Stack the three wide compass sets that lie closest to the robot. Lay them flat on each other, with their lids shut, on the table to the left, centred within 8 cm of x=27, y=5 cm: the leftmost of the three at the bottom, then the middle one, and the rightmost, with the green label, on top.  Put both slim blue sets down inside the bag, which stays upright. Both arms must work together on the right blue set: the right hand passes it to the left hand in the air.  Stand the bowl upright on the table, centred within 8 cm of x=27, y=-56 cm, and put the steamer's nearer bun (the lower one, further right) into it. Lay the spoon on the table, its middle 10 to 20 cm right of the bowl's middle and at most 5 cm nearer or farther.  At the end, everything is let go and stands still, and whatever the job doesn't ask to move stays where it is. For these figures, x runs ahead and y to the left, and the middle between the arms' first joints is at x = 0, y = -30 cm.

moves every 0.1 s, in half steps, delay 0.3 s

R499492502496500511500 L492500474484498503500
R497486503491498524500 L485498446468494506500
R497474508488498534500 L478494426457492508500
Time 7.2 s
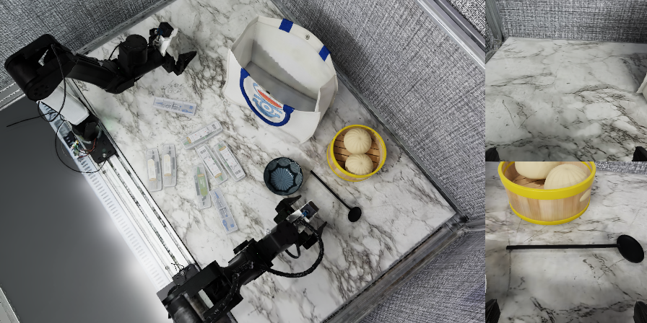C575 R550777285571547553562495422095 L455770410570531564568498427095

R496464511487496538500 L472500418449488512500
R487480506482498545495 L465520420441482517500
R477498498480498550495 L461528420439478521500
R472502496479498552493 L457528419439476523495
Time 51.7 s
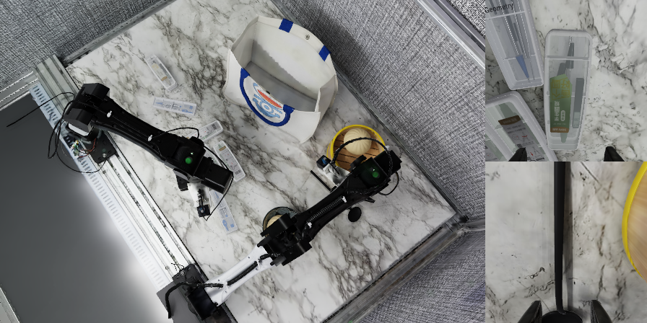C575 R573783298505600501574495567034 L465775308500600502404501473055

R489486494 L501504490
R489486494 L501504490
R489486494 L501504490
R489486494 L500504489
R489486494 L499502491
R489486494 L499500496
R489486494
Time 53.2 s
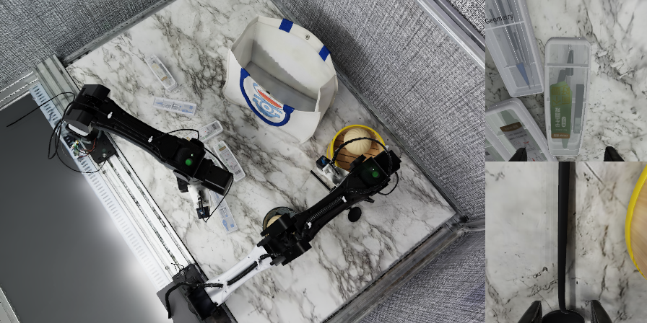C575 R572783298505600501574496567034 L466776306501600500403501475055

R493488495
R493488495
R493488495
R493488495
R493488495
R493508495 L501524498502502501500
R494522494498502499500 L501544498
R496530494 L500556500
R508508503502504494500 L502540501
R514496509506504489500 L508530496
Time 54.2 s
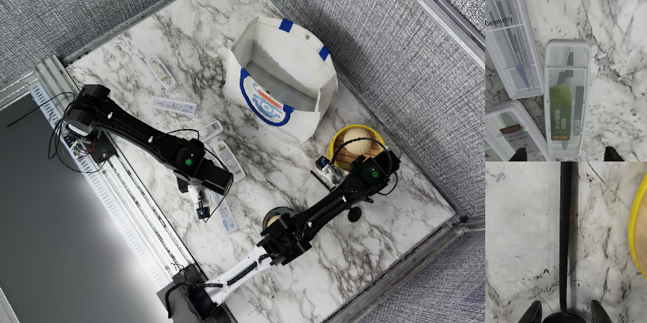C575 R570786297502600498574500567034 L466778306500600500403500475055

R513494507505502491500 L510522495498502495500
R508500503503502492500 L505526498
R506498502502502494500 L503528499
R506496502502502494500 L503524499
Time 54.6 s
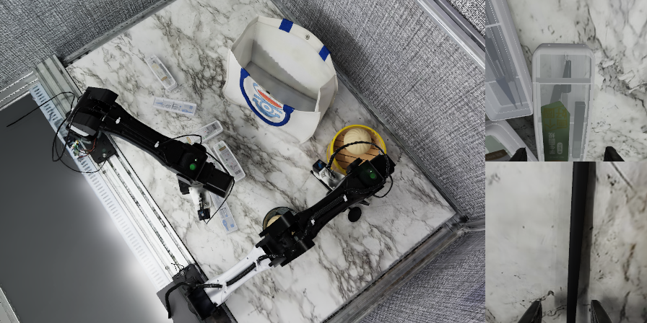C575 R571791297502600498574500567034 L466784306500600501403500475055

R506492502502502494500 L504520499
R504496501 L504518499
R500498500 L503520499
R500498500 L501518498
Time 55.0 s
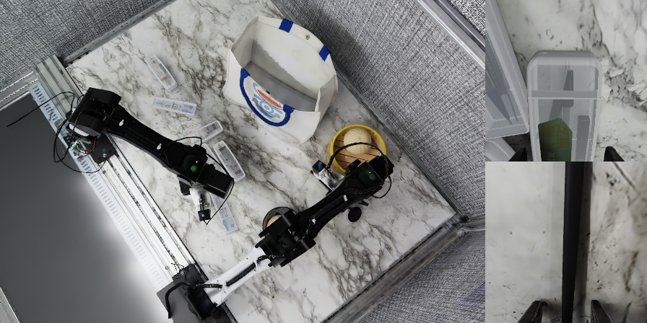C575 R571794297503600499574499567034 L466788306500600500403500476055

L500512500
L500506500
hold
hold
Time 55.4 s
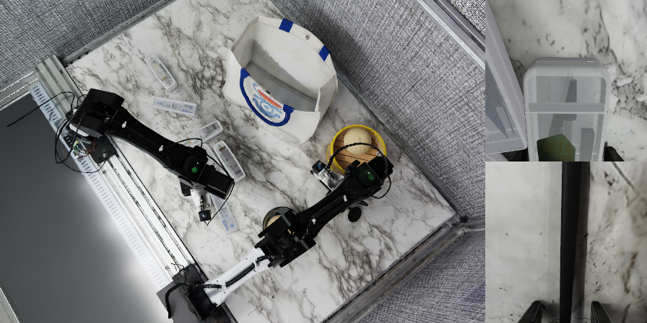C575 R571794297504600499574498567034 L466790306500600500403500476055

hold
hold
hold
hold
